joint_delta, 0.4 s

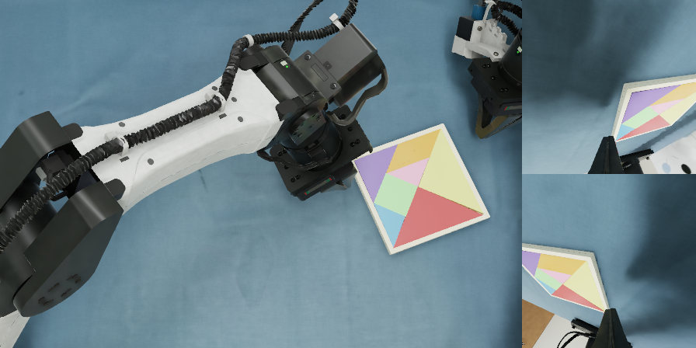R joints -1 123 91 -82 -13 -21, 311 -278 47, -38 23 -90, 23 -92 -33, 0. L joints -52 126 97 -47 21 -79, 246 -103 42, -15 -41 -90, 44 -85 31, 0. Camera 2 1 853, 30 -1 -96, 0 -100 1

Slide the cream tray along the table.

R504508473537501505500 L492510482533497494500
